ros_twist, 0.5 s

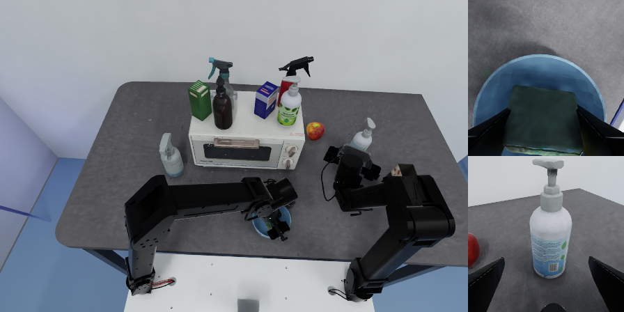R 411 -363 88, 83 -47 -29, -49 -87 0, 90. L 183 -72 50, 14 -28 -95, -89 -45 0, 58. Camera -125 41 845, 56 1 -83, 3 -100 1

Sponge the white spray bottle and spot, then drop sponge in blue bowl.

right_twist: {linear: {x: 0.073, y: -0.046, z: -0.025}, angular: {x: 0.00, y: 0.00, z: 0.00}}
right_gripper: {position: 0.090}
left_twist: {linear: {x: 0.001, y: 0.001, z: -0.001}, angular: {x: 0.01, y: 0.00, z: 0.00}}
left_gripper: {position: 0.080}
